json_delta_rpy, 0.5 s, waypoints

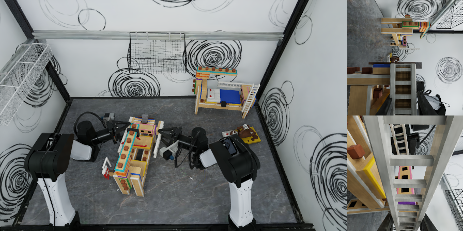R 380 -9 147, 39 92 -2, 18 -5 98, 31. L 423 141 144, 42 -91 -1, 1 0 100, 31. Camera -131 -49 897, 64 -2 -77, -1 -100 1

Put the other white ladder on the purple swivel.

{"right": {"position": {"x": -2.7, "y": -2.2, "z": -0.5}, "rotation": {"roll": 4.8, "pitch": 36.9, "yaw": 2.4}, "grip": 0.00}, "left": {"position": {"x": -1.5, "y": -0.5, "z": -0.1}, "rotation": {"roll": 0.0, "pitch": -0.3, "yaw": -0.5}, "grip": 0.00}}
